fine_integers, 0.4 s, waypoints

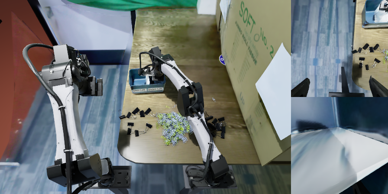R 567 -10 54, 43 6 -90, 90 -3 43, 40. L 267 280 321, 48 3 -88, 3 -100 -2, 92. Camera -149 42 866, 57 2 -82, 0 -100 -2
56720,-981,5426,20162,19827,5160,4041,26688,28009,32094,-30228,-418,-7685,9180

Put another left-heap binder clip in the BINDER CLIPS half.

56607,-1008,4939,20125,19822,5054,5541,26697,28003,32118,-30224,-417,-7702,9180
